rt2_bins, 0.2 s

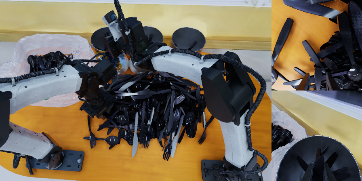R 430 149 167, 63 68 -38, 73 -68 -1, 16. L 170 150 34, -11 -14 -98, 77 -64 1, 26. Camera -97 -1 711, 48 5 -87, 7 -100 -2

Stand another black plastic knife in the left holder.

0 128 128 128 128 128 128 216 128 128 128 128 128 128 184
